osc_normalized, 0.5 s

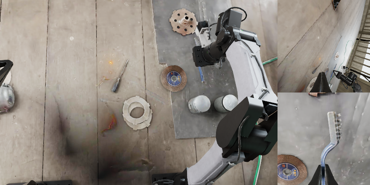R 434 -320 47, 13 -1 -99, 15 -99 3, 7. L 364 277 184, 67 -46 -58, 48 -34 81, 0. Camera 178 21 767, 18 -15 -97, -3 -99 15

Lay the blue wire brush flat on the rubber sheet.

[0.106, -0.313, -0.062, -0.002, 0.013, -0.151, 1.00, 0.000, 0.000, 0.000, 0.000, 0.000, 0.000, 1.00]
